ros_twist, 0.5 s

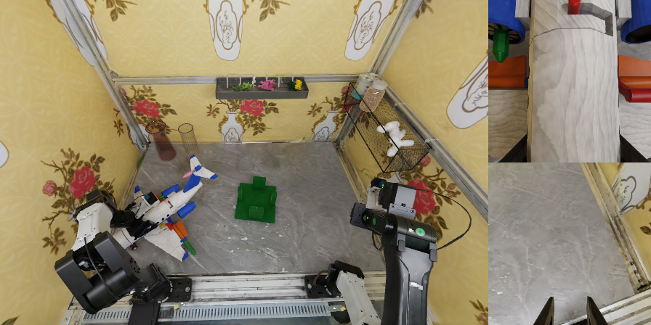R 162 -363 252, 54 -19 -82, -34 -94 -1, 30. L 222 379 114, 34 -36 -87, -73 -68 -1, 68. Camera -109 17 849, 64 -1 -77, -2 -100 0

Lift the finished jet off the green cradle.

right_twist: {linear: {x: 0.000, y: 0.000, z: 0.000}, angular: {x: 0.00, y: 0.00, z: 0.00}}
right_gripper: {position: 0.030}
left_twist: {linear: {x: 0.003, y: 0.002, z: -0.006}, angular: {x: 0.00, y: 0.00, z: -0.01}}
left_gripper: {position: 0.028}
